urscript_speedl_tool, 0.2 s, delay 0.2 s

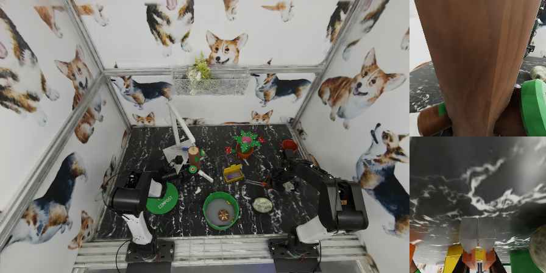R 311 845 409, -37 92 11, -22 3 -98, 20. L -59 759 464, 92 7 38, 38 0 -93, 50. Camera 893, -1 75 66, 100 1 0

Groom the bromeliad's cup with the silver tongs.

speedl(in_tool([0.001, 0.000, 0.000, 0.00, 0.00, 0.00]), a=5) # right
rq_move(211) # right
speedl(in_tool([0.000, 0.000, 0.000, 0.00, 0.00, 0.00]), a=5) # left
rq_move(149) # left
